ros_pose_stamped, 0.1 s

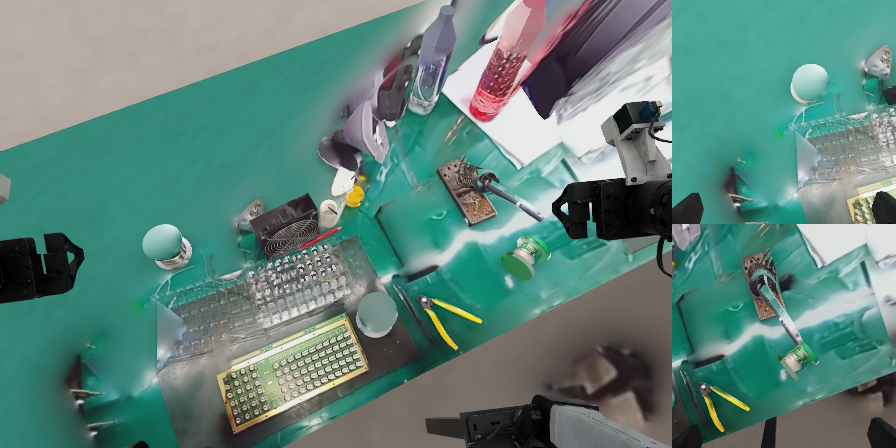R 273 -356 321, 49 0 -87, 0 -100 0, 95. L 272 358 321, 48 0 -88, 2 -100 1, 95. Camera 56 9 817, 41 -4 -91, -11 -99 0
right_pose: {position: {x: 0.2732, y: -0.3556, z: 0.3214}, orientation: {x: 0.968, y: 0.000, z: 0.251, w: 0.000}}
right_gripper: {position: 0.0946}
left_pose: {position: {x: 0.2720, y: 0.3577, z: 0.3206}, orientation: {x: 0.968, y: 0.012, z: 0.249, w: 0.002}}
left_gripper: {position: 0.0946}

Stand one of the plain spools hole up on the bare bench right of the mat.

left_pose: {position: {x: 0.2740, y: 0.3564, z: 0.3126}, orientation: {x: 0.971, y: 0.038, z: 0.236, w: 0.021}}
